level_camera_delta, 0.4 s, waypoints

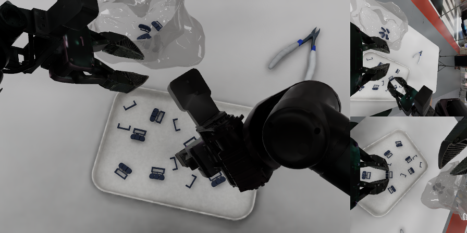R -21 818 270, -26 91 34, 83 3 56, 27. L -110 706 378, 67 72 16, 21 2 -98, 36. Camera 852, -7 92 37, 100 7 0

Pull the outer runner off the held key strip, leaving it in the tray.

R491491500508467507488 L498532450499524499501
